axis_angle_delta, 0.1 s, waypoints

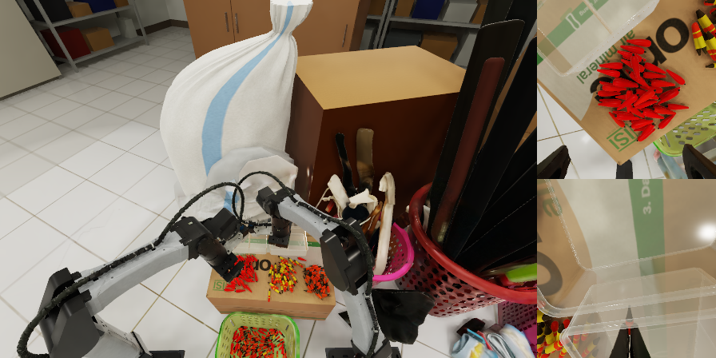R 339 -87 28, -2 -2 -100, 97 -24 -1, 4. L 239 84 93, 17 -15 -97, -67 -75 0, 93. Camera -91 -52 800, 70 0 -71, -1 -100 -2

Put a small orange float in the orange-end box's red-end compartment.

right position: 0.2 0.2 -0.8; rotation: 0.55 -0.83 -0.06 0.5; gripper: 0.0
left position: 0.1 0.0 0.1; rotation: 0.40 -0.33 0.86 0.7
